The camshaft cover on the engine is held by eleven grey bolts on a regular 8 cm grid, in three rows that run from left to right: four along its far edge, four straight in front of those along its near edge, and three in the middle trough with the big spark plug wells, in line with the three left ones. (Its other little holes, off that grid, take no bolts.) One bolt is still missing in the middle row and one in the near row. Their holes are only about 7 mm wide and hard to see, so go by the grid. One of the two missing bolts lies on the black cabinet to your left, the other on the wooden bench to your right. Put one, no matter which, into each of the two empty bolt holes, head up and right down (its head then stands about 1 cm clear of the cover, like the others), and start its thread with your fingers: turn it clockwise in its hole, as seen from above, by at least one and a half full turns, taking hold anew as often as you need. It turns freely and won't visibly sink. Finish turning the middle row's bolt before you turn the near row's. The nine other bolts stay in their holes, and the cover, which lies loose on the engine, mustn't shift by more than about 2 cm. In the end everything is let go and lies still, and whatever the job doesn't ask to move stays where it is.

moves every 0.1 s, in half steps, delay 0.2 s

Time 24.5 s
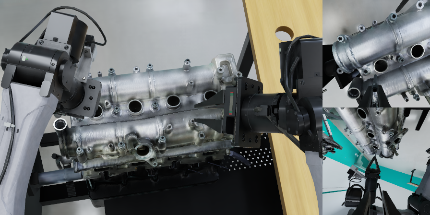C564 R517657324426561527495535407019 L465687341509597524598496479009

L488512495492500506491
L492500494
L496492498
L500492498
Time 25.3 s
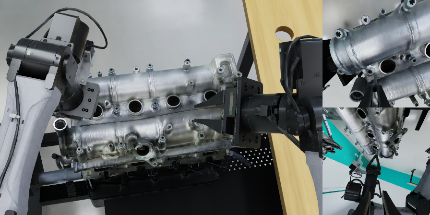C564 R517657324426561527495535406019 L462691340504599517598500479009

L502492502
L502492500
L502494500
L502494500
L502494500
L502494500
L502494500
L500494500
L500494500
L500496502
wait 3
L494502502500498500491
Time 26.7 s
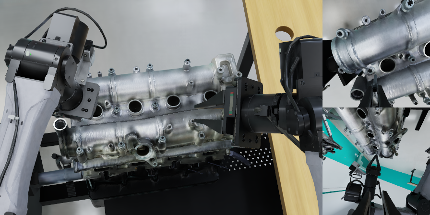C564 R517657324426561527495535406019 L462690340504598517598500479009

L488502505498496500491
L484504505498494500491
L482506505498494500491
L488514505496496502491
L494516502494498502491
L498516500494498502491
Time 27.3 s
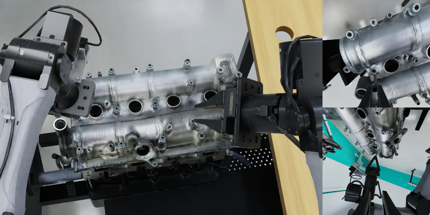C564 R517657324426561527495535406019 L460689341504598519598500481009

L498516500494498500491
L498516502494498500491
L498516502494498500491
L498516502494498500491
L498516502
L498516502
L500516502
L500514502
L500514500
L500510500
L500504498
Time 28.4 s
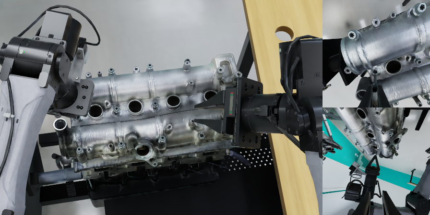C564 R517657324426561527495535406019 L460690341503598518598500482009

L500504498
hold
hold
hold
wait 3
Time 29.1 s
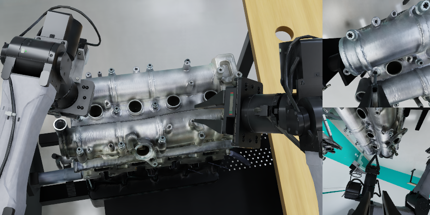C564 R517657324426561527495535406019 L460691341503599517598500482009

hold
L500504500
L500508498498500502491
L500508500
L500506502498500500491
L502506508
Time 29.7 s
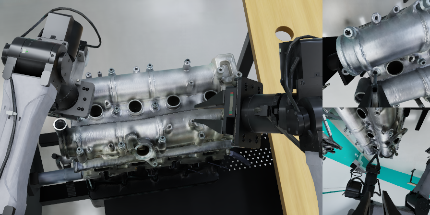C564 R517657324426561527495535406019 L460692340503599515598500482009

L502506510
L503504514
L503504518
L503506520
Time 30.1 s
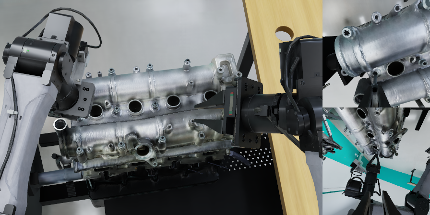C564 R517657324426561527495535406019 L460693341503599514598500482009

L503506520
L503500518
L503492514504500500491
L502492510
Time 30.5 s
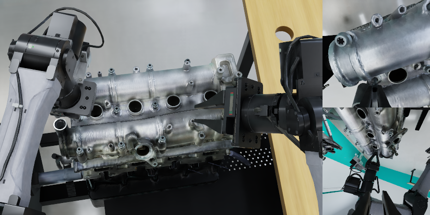C564 R517657324426561527495535406019 L460696342502599511598500483009

L500494508504502500491
L502494504502502500491
L500496500
hold
L502496502
L500496502
L500496502
L502496502
L500496502
L500496502
L500496500
L500496500
L500496500
L500496500
L500496500
L500496500
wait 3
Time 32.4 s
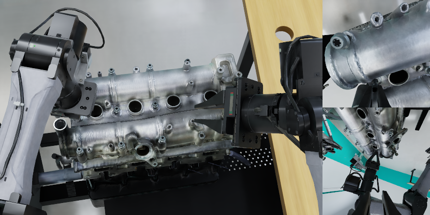C564 R517657324426561527495535406019 L460696342502599510598500482009

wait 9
L500498500500500500514
L502498500500500500507
L500498500500500500505
hold
hold
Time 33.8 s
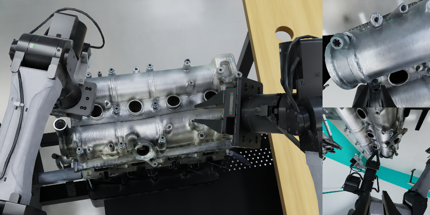C564 R517657324426561527495535406019 L460696342502599510598500482017

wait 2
L502502498498500504500
L502508496496500508500
L504508498498500508500
L500508500498500506500
L504508498
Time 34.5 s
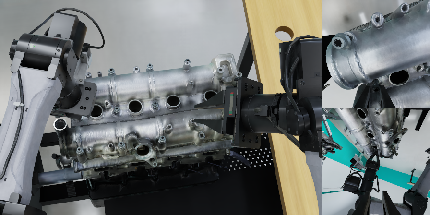C564 R517657324426561527495535406019 L460696342501599510598500482016

L506508498
L506508498
L506508498
L504508498
